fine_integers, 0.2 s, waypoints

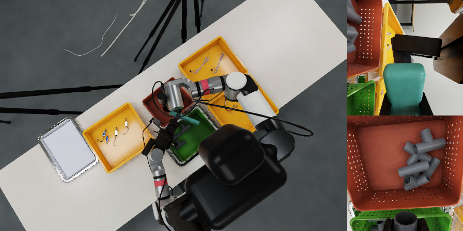R 395 -23 178, 0 0 -100, -1 -100 0, 22. L 324 -1 187, 56 -81 -17, 9 -15 98, 28. Camera 244 81 1271, 9 -6 -99, -58 -81 0
39454,-2333,17800,31375,-177,41,2248,32443,-65,18716,16898,5162,4534,2789

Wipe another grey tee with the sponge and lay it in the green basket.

39430,-2324,17802,31375,-164,38,0,31333,-952,18824,16885,5133,4433,0
